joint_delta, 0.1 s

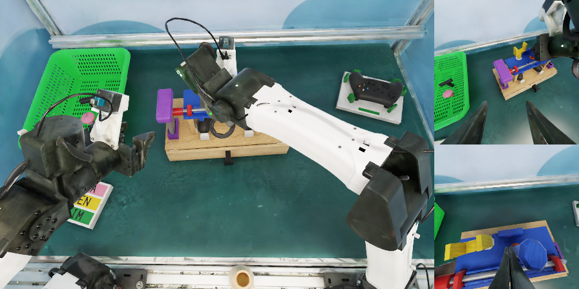R joints 48 119 108 -43 36 40, 425 15 199, 76 -4 -65, -7 -100 -2, 0. L joints -24 47 47 -30 -2 -1, 272 193 252, 81 -31 -50, -36 -93 0, 59. Camera 2 6 708, 47 5 -88, 2 -100 -5

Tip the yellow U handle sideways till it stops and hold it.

R481471480498517491500 L500500500500500500501
